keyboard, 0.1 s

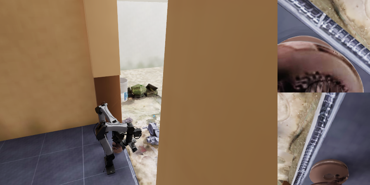R -101 1081 1153, -14 98 17, -78 0 -63, 92. L -193 1137 1255, 12 98 13, 84 -3 -54, 42. Camera 1357, 0 42 91, 100 0 0

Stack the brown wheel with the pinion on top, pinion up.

L> f3 x42
